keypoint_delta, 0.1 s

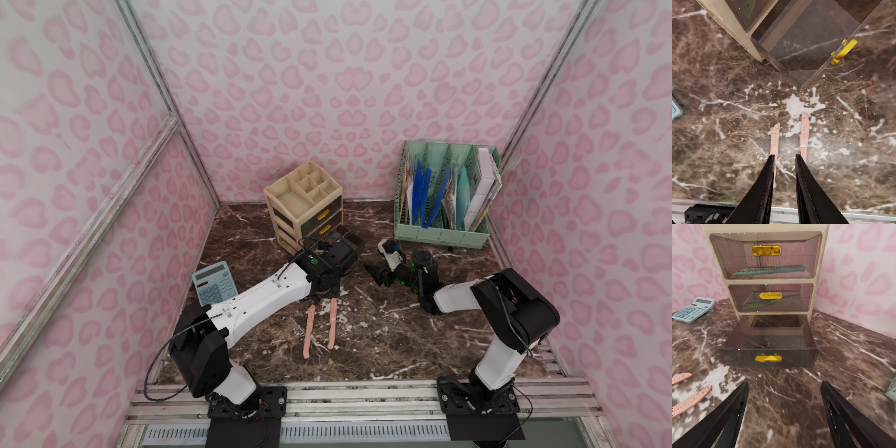R 116 774 494, -71 28 65, 68 1 74, 75. L -55 732 375, -8 92 37, 100 9 -3, 23. Camera 884, -1 77 64, 100 1 0

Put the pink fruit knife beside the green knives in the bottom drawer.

R500500500497500497503500504 L508505482513490518521497516
